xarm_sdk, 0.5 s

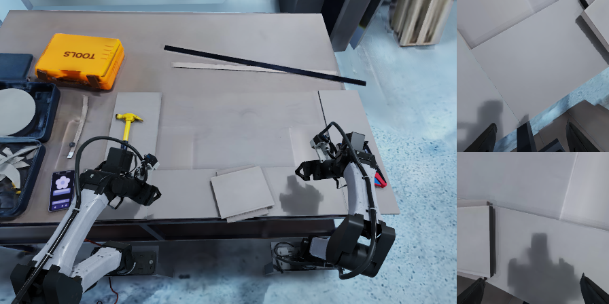R 276 -331 140, 34 35 -87, 23 -93 -29, 91. L 210 219 145, 21 -32 -92, -52 -84 17, 68. Camera -88 -24 985, 46 -3 -89, -3 -100 1
right.set_servo_cartesian([276.3, -331.1, 140.1, -161.9, -23.4, 6.4])
right.set_gripper_position(844)
left.set_servo_cartesian([210.5, 219.3, 144.8, 169.3, -20.3, -28.0])
left.set_gripper_position(627)

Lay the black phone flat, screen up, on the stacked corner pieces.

right.set_servo_cartesian([276.4, -330.6, 140.2, -161.7, -23.4, 6.5])
right.set_gripper_position(850)
left.set_servo_cartesian([214.7, 282.9, 137.8, 171.9, -18.1, -23.4])
left.set_gripper_position(618)
